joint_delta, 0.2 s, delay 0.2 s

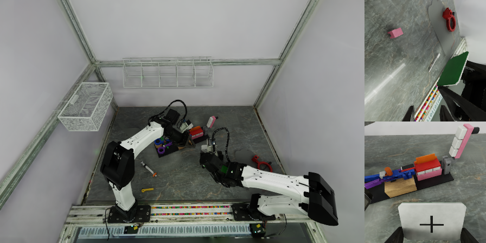R joints 62 71 43 -18 44 38, 252 -89 170, 84 10 -53, 10 -99 -3, 61. L joints -31 103 85 -49 45 -13, 284 -3 186, -14 -75 -65, -38 -56 74, 29. Camera -114 58 871, 64 -2 -77, -2 -100 1

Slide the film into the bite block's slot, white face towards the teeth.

R500501500500500500488 L502478471601571683499
